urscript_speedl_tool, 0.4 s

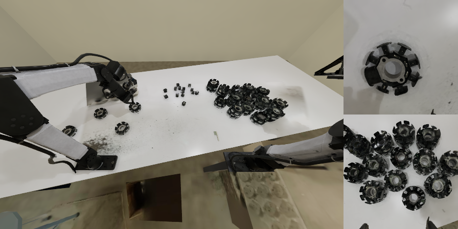R 559 218 311, 0 80 60, 97 14 -18, 48. L -273 461 403, 13 97 20, 82 0 -57, 47. Camera 573, -1 84 54, 100 1 0

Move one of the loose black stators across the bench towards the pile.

speedl(in_tool([-0.001, 0.001, 0.001, 0.01, 0.00, 0.00]), a=5) # right
rq_move(123) # right
speedl(in_tool([0.007, 0.016, 0.025, 0.00, 0.00, 0.00]), a=5) # left
rq_move(125) # left
